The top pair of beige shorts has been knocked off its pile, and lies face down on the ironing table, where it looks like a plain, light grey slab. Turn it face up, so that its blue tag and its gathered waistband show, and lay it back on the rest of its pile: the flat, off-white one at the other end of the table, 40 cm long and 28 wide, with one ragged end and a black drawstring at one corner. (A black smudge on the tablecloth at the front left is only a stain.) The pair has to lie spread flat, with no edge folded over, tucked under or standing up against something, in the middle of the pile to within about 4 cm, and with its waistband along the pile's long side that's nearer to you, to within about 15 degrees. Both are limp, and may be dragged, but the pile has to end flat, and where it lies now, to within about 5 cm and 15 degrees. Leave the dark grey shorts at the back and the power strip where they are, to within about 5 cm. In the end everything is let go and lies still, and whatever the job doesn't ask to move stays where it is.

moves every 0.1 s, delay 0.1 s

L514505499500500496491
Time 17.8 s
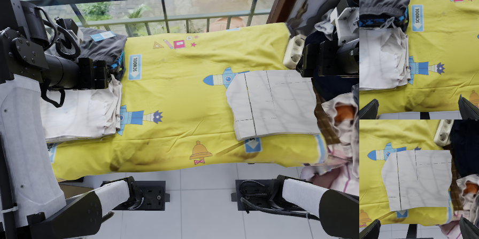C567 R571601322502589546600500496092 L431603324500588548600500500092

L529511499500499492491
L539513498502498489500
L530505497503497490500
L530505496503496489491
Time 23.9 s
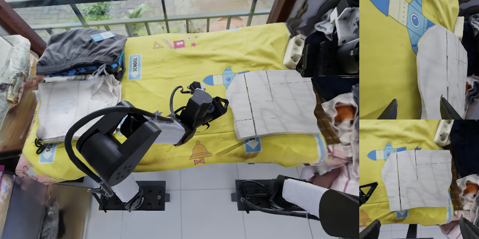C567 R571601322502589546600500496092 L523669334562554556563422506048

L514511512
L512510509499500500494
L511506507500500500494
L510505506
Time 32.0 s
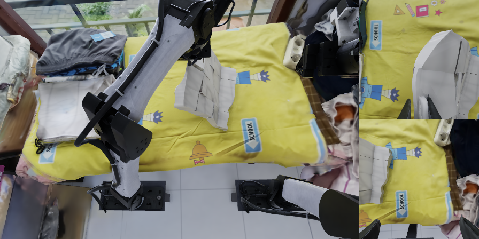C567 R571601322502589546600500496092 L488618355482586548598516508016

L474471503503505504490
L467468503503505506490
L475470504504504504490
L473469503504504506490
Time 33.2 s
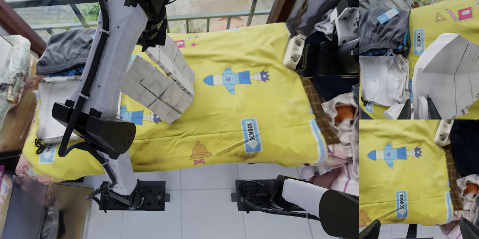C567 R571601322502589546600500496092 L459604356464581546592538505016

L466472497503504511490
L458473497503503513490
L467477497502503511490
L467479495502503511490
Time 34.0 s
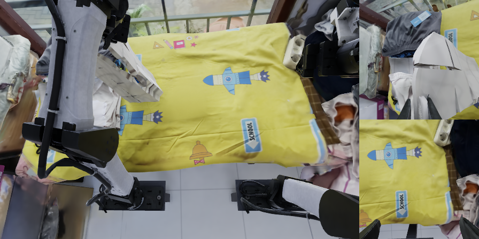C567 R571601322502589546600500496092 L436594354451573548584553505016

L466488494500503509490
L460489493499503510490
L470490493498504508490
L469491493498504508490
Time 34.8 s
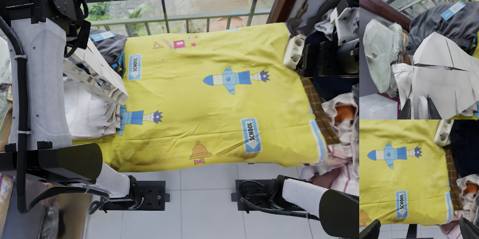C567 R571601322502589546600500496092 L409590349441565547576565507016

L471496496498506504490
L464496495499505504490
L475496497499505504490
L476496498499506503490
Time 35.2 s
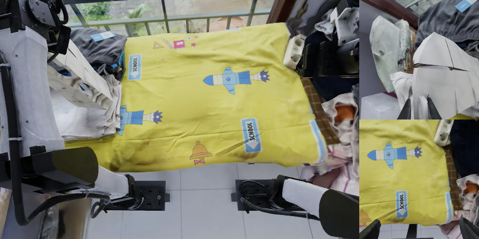C567 R571601322502589546600500496092 L398590347439564546574567506016

L473496499499507503490
L465496498500506503490
L475496499499506502490
L476496501499507502490
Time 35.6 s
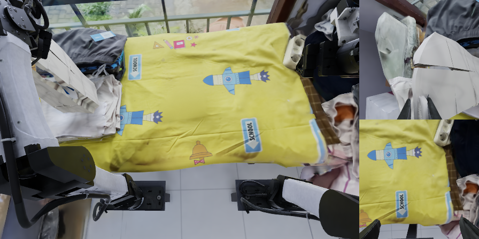C567 R571601322502589546600500496092 L386590345437563545572569506016

L472496505500507502490
L464496506501506503490
L474498508500506502490
L473500511500507502490
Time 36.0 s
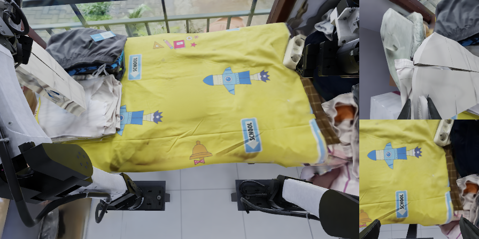C567 R571601322502589546600500496092 L374590342435562544571570506016

L469498512501507502490
L461495512502506503490
L472494512501506503490
L472494513501507503490
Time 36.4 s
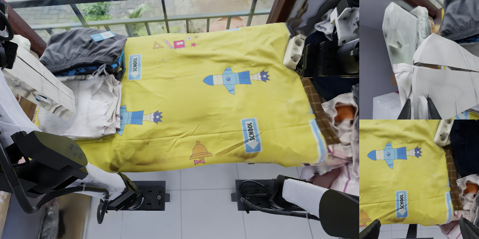C567 R571601322502589546600500496092 L363592341435562544571571505016

L469493514502507504490
L460493512503506504490
L472495512502506503490
L472496513502507504490
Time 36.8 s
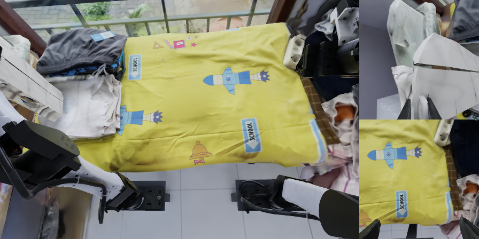C567 R571601322502589546600500496092 L350593341434561543569572505016

L469494515503507505490
L461494514503506505490
L459498512502506505490
L462500513501506505490
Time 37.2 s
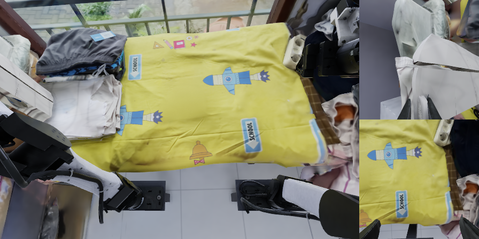C567 R571601322502589546600500496092 L340593341432559544567574505016

L468500514502507505490
L478497514502507504490
L483496514502507504490
L485495514503506504490
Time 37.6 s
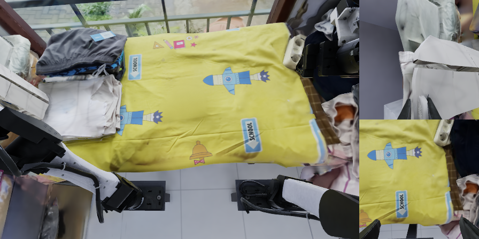C567 R571601322502589546600500496092 L330595341431558544565576503016

L485498514503506503490
L485498514503506503490
L487498515503506502490
L489499515503506502490
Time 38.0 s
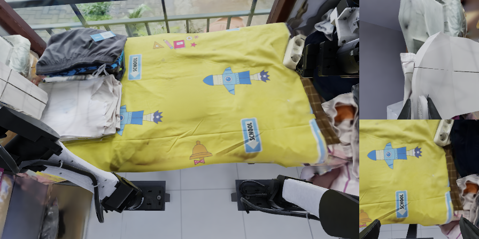C567 R571601322502589546600500496092 L326595341430556544564577503016

L490500514503505502490
L490499512502505502490
L489498511502505503490
L492498511502505502490
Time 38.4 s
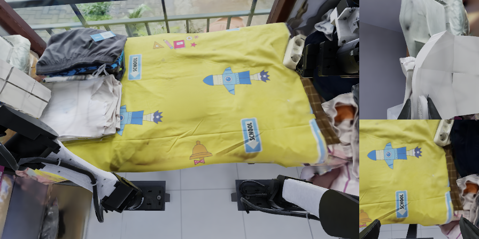C567 R571601322502589546600500496092 L323596342431556545564577502016

L494497510502504502490
L495497511502504502490
L496498510502504502490
L497498509502504502490
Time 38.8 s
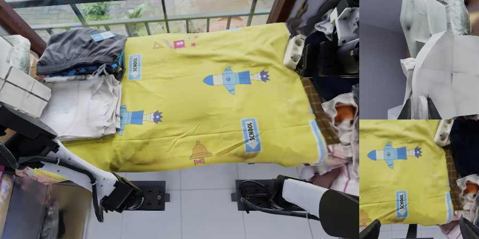C567 R571601322502589546600500496092 L322596342431556546563577502016

L497498509502504502490
L497498508502503502490
L498498506
L499497503
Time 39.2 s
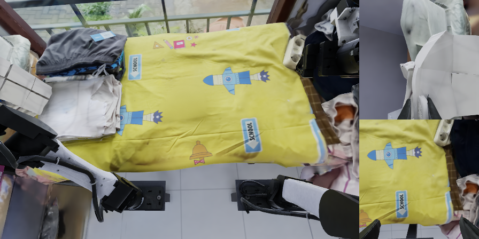C567 R571601322502589546600500496092 L322596344431554548563578502016

L499497501
L499497501
L499498500
L499498500
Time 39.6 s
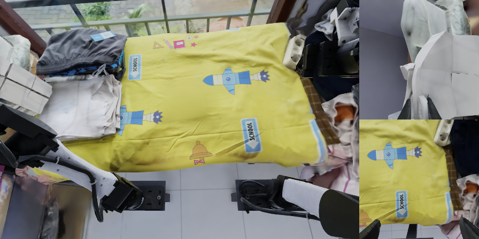C567 R571601322502589546600500496092 L322596345432554549563578502016

L500498499
hold
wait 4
L500496487508500501490
L500492476515500502490
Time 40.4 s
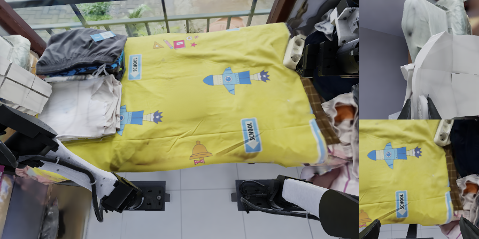C567 R571601322502589546600500496092 L321596345431552550562579503016

L505491462520500500490
L508487458523499499490
L510486460524499500490
L512484462525500501490
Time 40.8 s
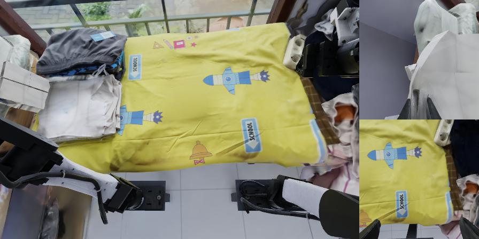C567 R571601322502589546600500496092 L319596334429536560558579521016

L512485474518500500490
L513485476517499501490
L513485479516499503490
L512487476516498502490
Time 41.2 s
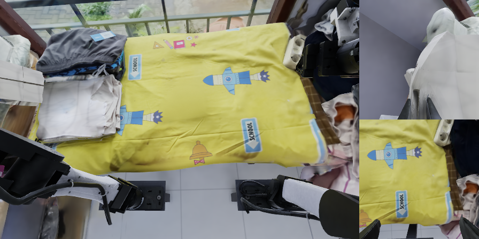C567 R571601322502589546600500496092 L320595327427522565555575536016

L509488479511498501490
L508489480509497501490
L508490481508497502490
L507492480508496501490
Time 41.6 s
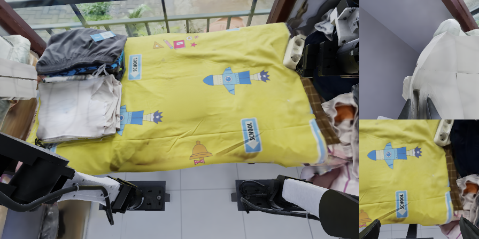C567 R571601322502589546600500496092 L321592323427511567552572545016

L506496481507496500490
L507501484506497499490
L507503486506498498490
L508502486506498498490
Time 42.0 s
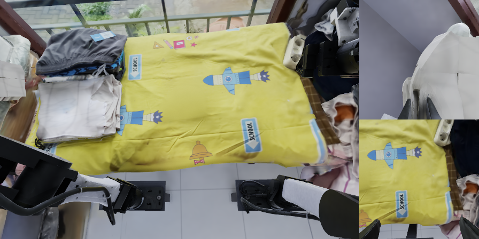C567 R571601322502589546600500496092 L321591319424504565548571551015

L508500489505499498490
L508499492503499498490
L507499494
L507498494
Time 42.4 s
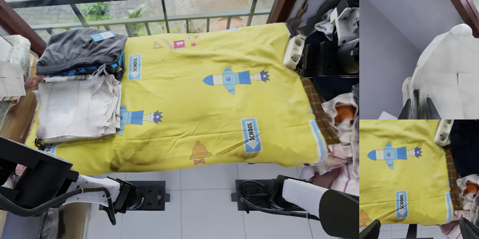C567 R571601322502589546600500496092 L321591318424503565548569554015

L507499494
L507499494
L506498496
L503499497
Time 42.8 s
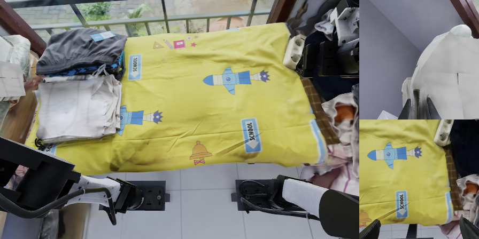C567 R571601322502589546600500496092 L322590317424502565548569555015

L501501499
L500504499
L500504500
L500503500
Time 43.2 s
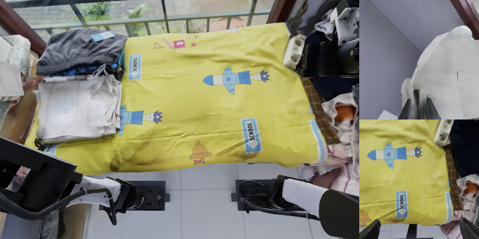C567 R571601322502589546600500496092 L323590316424502565548568555015

L499503500
L499503500
L499503500
L499502500
L499502500
L499502500
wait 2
L497505507494499501490
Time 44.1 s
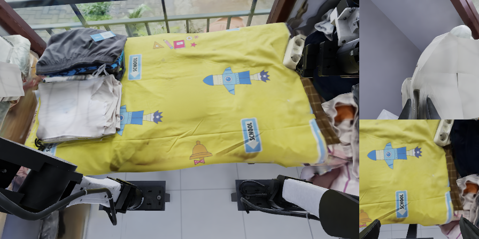C567 R571601322502589546600500496092 L323590316424502564548568555015

L495508512487499502490
L495507519483499504490
L493501522483499506490
L491502521484499507490
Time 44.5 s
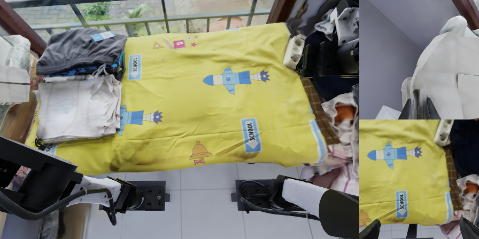C567 R571601322502589546600500496092 L323593318423511563550572548015

L490503517486499506490
L490503513488498505490
L490504513489498505490
L490506513489498504490
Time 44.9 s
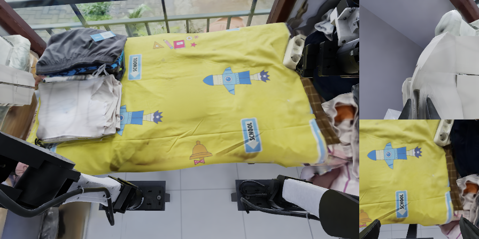C567 R571601322502589546600500496092 L323593323423515562547579539015

L490507513489498504490
L490508512490499503490
L491508509492499503490
L491509507493499502490
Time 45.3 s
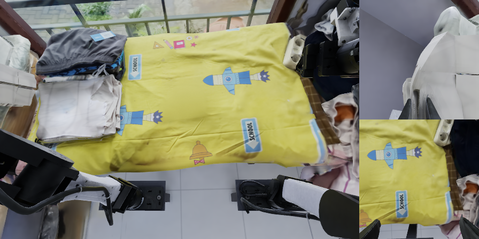C567 R571601322502589546600500496092 L323593325422517560545582535015

L491509507494499502490
L491509506495499501490
L491509506495499501490
L494509505496499501490
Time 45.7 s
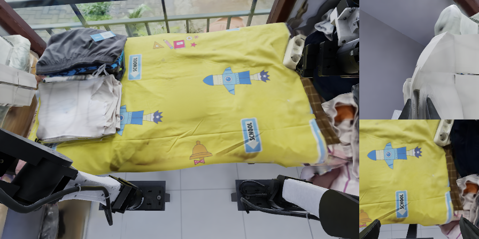C567 R571601322502589546600500496092 L322593326421517559544584533015

L497510504497500500490
L498510503
L498509502
L499509502
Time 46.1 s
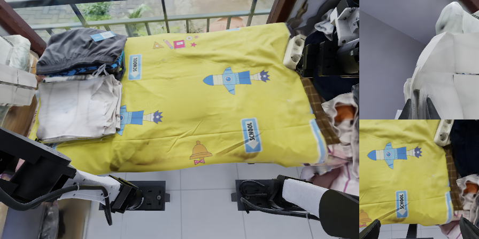C567 R571601322502589546600500496092 L321593326421517558542585532015

L500509502
L500509502
L500509501
L500509501
L501508501
L501508501
L501508501
L501508501
L501508501
L501508501
L501508501
L501507501
L501507501
L500507501
L500507501
L500507501
L500507500
L500507500
L500507501
L512497498502500498490
L524488495505500499490
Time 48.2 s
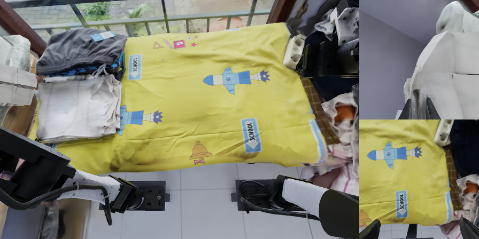C567 R571601322502589546600500496092 L320593326420517558541585532015

L535480491508499500490
L541473490511499502490
L531472493510500503490
L532453487515498508490
